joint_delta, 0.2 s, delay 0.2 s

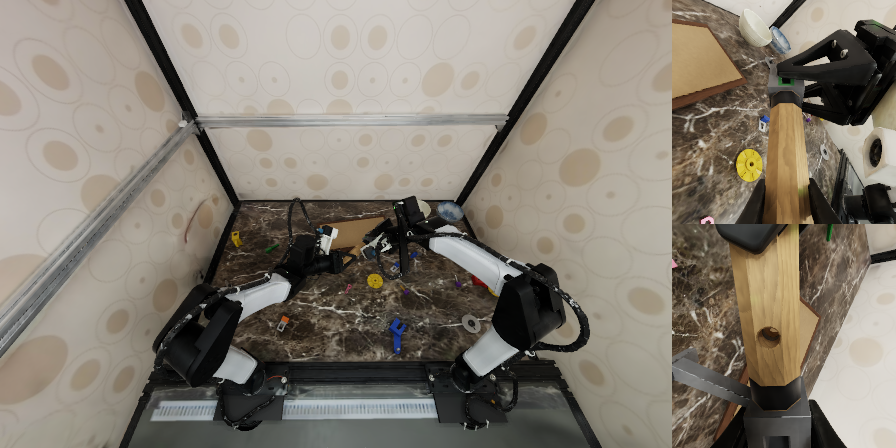R joints 24 99 78 -31 -20 -103, 388 -64 174, 38 56 -74, 59 47 66, 35. L joints -30 89 40 26 35 -36, 317 15 170, 37 -87 -31, -49 -47 73, 28. Camera -55 64 799, 63 -1 -77, -1 -100 0

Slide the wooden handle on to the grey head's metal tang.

R509501505493484504465 L500482488493495503472
